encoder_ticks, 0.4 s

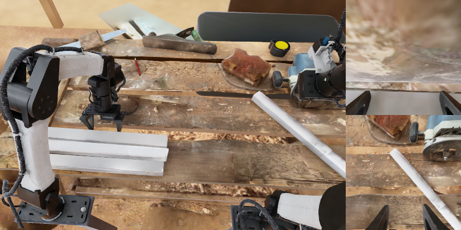R joints -17 76 78 -66 -8 -16, 298 -376 225, 46 0 -89, 1 -100 1, 46. L joints -17 122 82 -76 6 -14, 262 215 14, -45 3 -89, -2 -100 -2, 93. Camera -96 -41 698, 53 3 -84, 6 -100 0
1856,2911,2933,1300,1962,1871,46,1858,3433,2979,1179,2112,1886,93

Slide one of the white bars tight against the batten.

1856,2911,2933,1300,1962,1871,46,1854,3392,2918,1183,2132,1885,94
